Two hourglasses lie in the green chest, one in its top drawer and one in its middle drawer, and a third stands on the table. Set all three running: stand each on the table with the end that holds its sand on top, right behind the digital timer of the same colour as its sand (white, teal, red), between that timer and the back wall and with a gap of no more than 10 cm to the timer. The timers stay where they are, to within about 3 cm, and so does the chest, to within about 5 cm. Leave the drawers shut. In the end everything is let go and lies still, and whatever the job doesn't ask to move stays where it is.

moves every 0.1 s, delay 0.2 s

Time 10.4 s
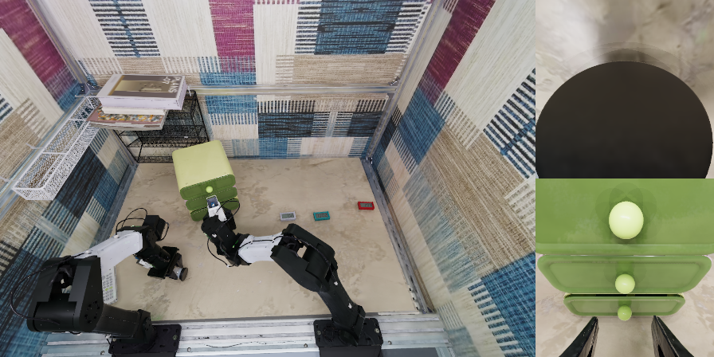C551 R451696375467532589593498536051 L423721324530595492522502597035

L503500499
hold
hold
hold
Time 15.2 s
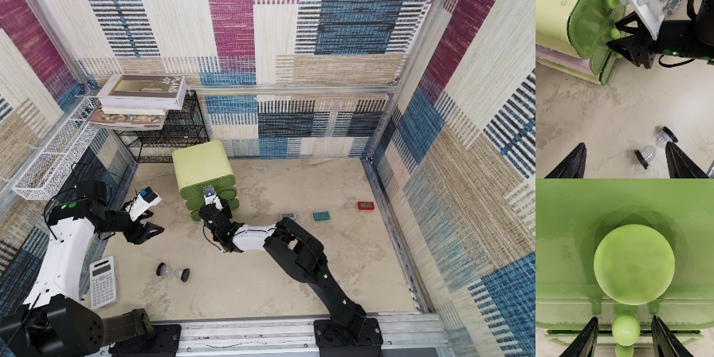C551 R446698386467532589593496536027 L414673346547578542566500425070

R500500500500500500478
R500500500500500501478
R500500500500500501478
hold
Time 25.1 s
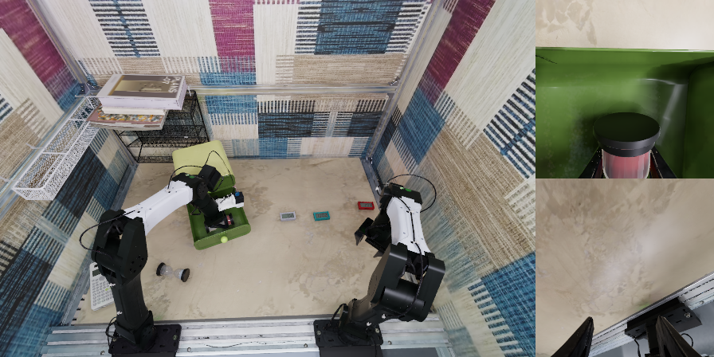C551 R581696336491599488575499433060 L461703362534594500536487408034

L500498500500500500467
L500498501
L500498501
hold
L500498501
L500498501
L500498501
L501498501
L501499502
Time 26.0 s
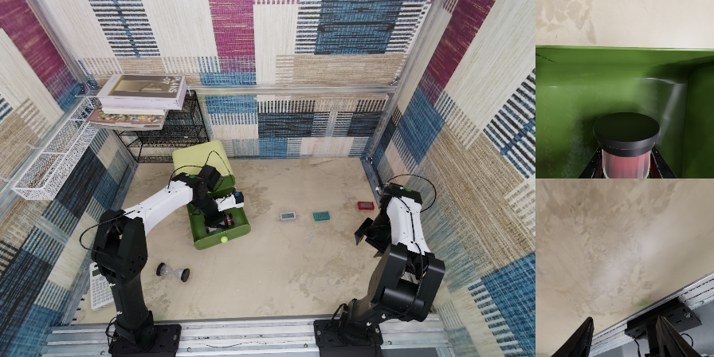C551 R581696336491599488575499433060 L460703362534594500536487408034

hold
hold
hold
L496494490495500502490
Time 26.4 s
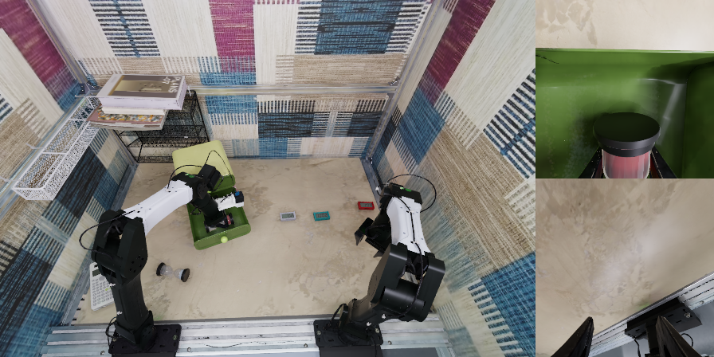C551 R581696336491599488575499433060 L460702362534594500536487408034

L491487479490500504490
L493465487493496503490
L497448498497492502490
L514441503503487501490
L528445500505483501490
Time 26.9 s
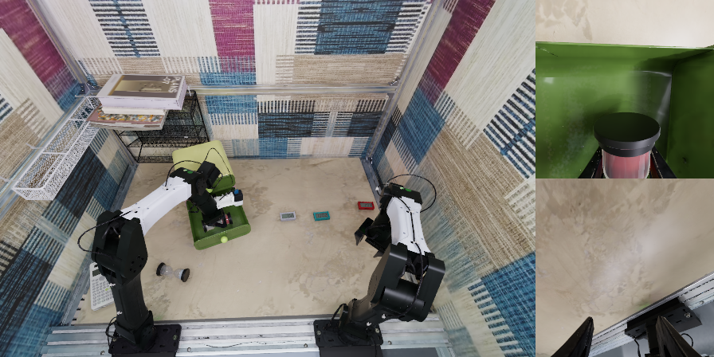C551 R581696336491599488575499433060 L460694362532595498539485409034

L549466482503482502490
L562478472502481502490
L569491469503480501490
L572496474505479499490
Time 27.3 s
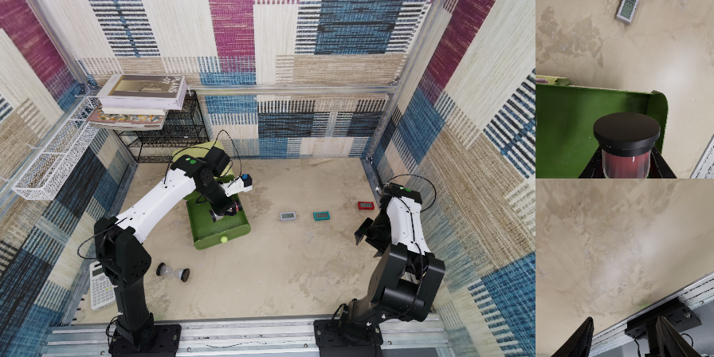C551 R581696336491599488575499433060 L479679356531595508549491413034

L571511481506478499490
L572525485506478499490
L567544486504478500490
L562553486504479501490
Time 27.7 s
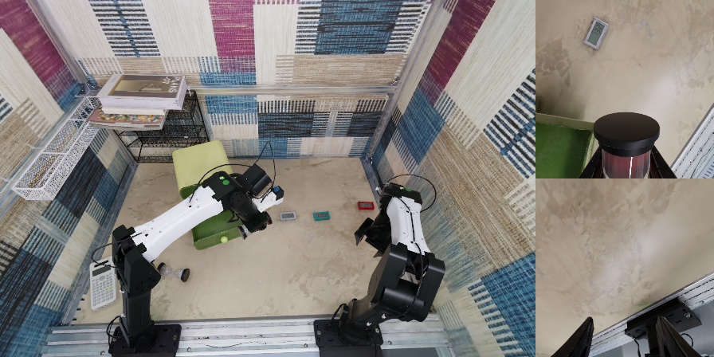C551 R581696336491599488575499433060 L500680345530594515558495419034

L562554488505481499490
L564553489506484497490
L558554492506488496490
L550557494505491496490
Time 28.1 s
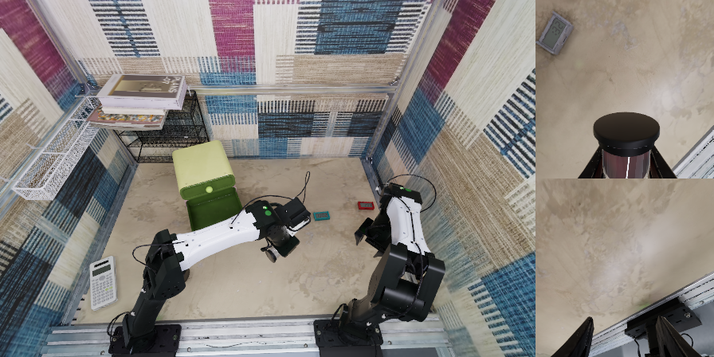C551 R581696336491599488575499433060 L523700334523595519568498427034

L528553501504492498490
L513548506504493500490
L502535509503495500490
L496529508503496501490
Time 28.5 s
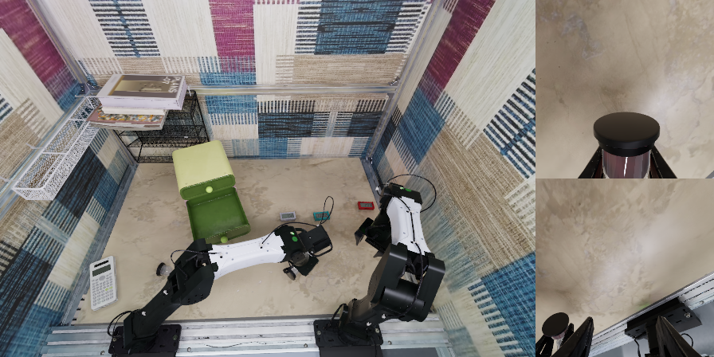C551 R581696336491599488575499433060 L532716331523595521571499430034

L496523506502497502490
L497518507502497502490
L498514507502497501490
L497513507502497501490
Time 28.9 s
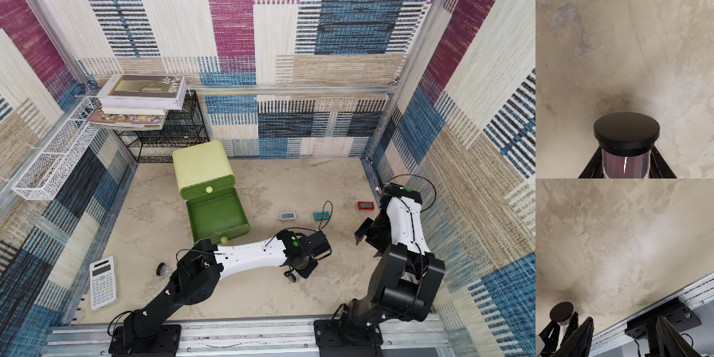C551 R581696336491599488575499433060 L531719331522595522572499430034

L497512506502497501490
L496513506502498502490
L496512505501498502490
L496510503
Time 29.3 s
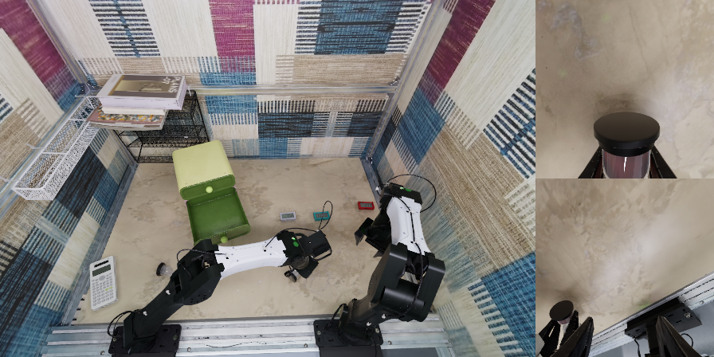C551 R581696336491599488575499433060 L532719332523595523573499431034

L497506501
L499502501
hold
hold
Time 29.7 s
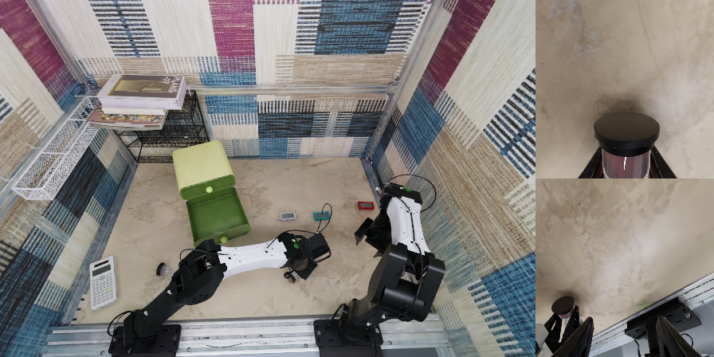C551 R581696336491599488575499433060 L531722332521595524573501432034

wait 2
R500500500500500500511 L500499501500500500527
R500500500500500500511 L500499501500500500527
R500500500500500500506 L500499500500500500524
hold
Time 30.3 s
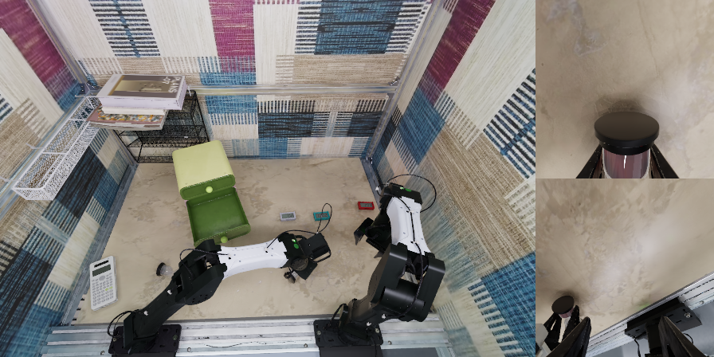C551 R581696336491599488575499433070 L531722332521595524573501432060

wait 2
L498499499500500501500
L496500498499500502500
L493494496499500503500
L489487494499500504500
R500500501500501500500 L493471498502497500500
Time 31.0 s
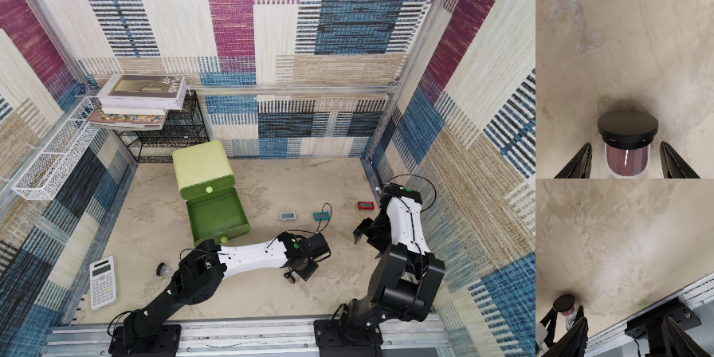C551 R581696336491599488575499433070 L530723332520595523573501432060

R500500502500503500500 L498454502506495496500
R493502504501506500500 L494435509513488490500
R486503506501509499500 L490418513520483485500
R466507507502510500500 L468427512526476484500
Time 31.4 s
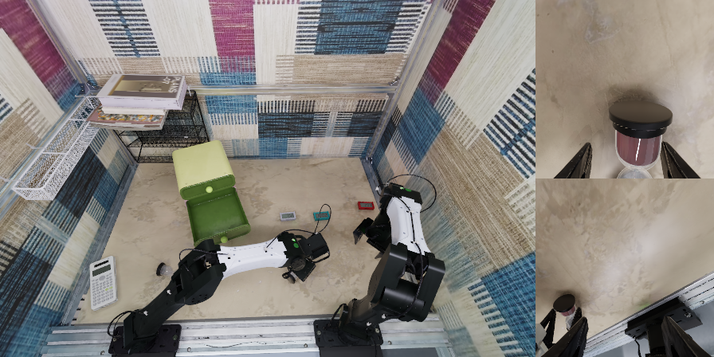C551 R581696336491599488573499432070 L527719333516595527576505436060

R449510508503509500500 L451446510529472486500
R434513507503507501500 L434468508531467489500
R427514507502507501500 L429477510533465489500
R427514506502505501500 L427477510535463487500
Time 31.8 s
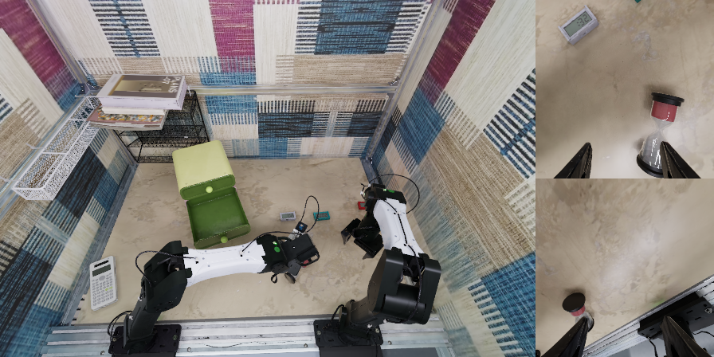C551 R563700336491599488572498431070 L509704334513581557591513461060

R428514504501504501500 L427473510537463485500
R440513502501503501500 L428471510538465485500
R450513502499502500500 L428473508538466486500
R467512501498503500500 L438478509533472488500
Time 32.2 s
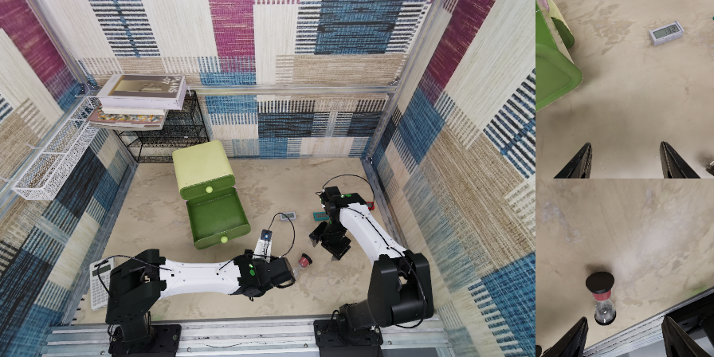C551 R542702335490599489575500434070 L489703335496562578599515493060

R477510502498502499500 L447481510530477490500
R487505504 L462483515523485493500
R493504504 L474483521517490494500
R496502505 L481483528512495495500
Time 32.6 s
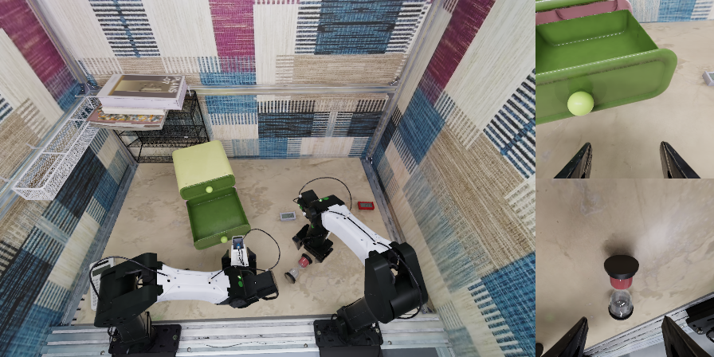C551 R533705334491599487575499434070 L473702338480540589598506520060

R497502505 L487481532508499496500
R497502504 L488482537506503498500
R497502504 L490482542504505499500
R497501504 L485487548503505500500
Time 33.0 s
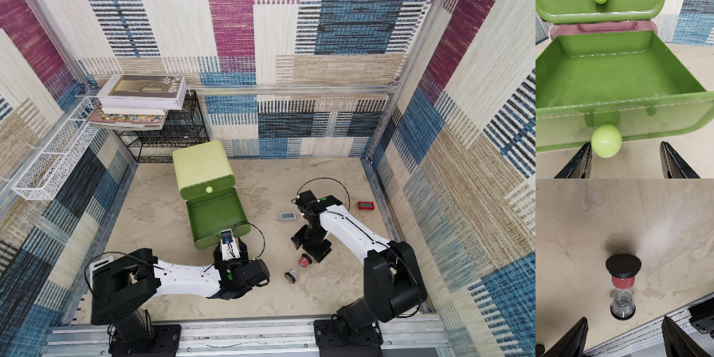C551 R533706334491599487575498433070 L466701348475534591597501526060

R498499504 L482489554502505501500
R499498503 L478492556502504501500
L476495557501503502500
L481499549500503502500
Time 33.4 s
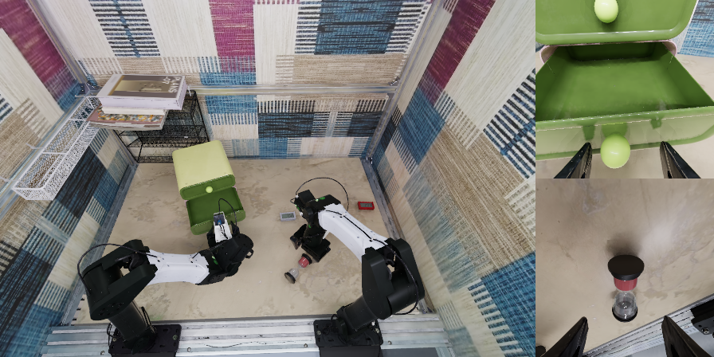C551 R532706335491599487574499433070 L457699365473533591596500528060

L488498543500504502500
L497493534502505500500
L500492528502505499500
L501492521502504499500
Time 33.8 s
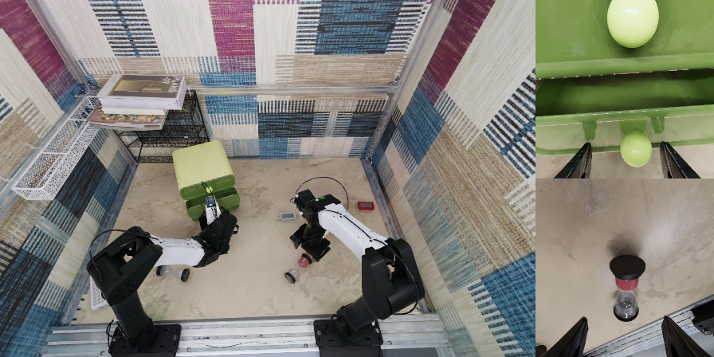C551 R532706336491599487574499433070 L447701379470534589595504531060

L501492519502503498500
L503492513502503498500
L504492508503503498500
L506493505503503499500
